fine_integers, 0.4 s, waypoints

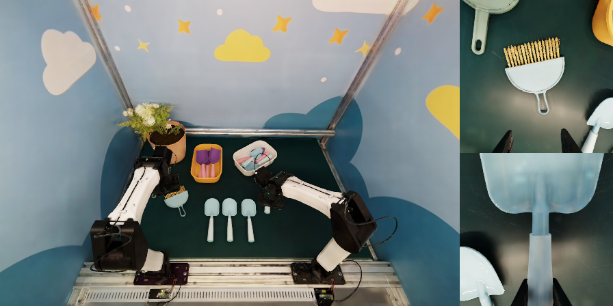R 275 -135 62, 17 -5 -98, -16 -99 3, 22. L 287 302 147, 19 0 -98, 30 -95 6, 43. Camera -116 70 872, 65 -3 -76, 0 -100 3
27496,-13548,6182,30787,-2497,2746,2205,28726,30201,14698,30633,4846,2987,4332

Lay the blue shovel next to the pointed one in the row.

20496,-13513,5182,31009,-2096,2907,708,28679,30133,14700,30597,4837,2940,4364
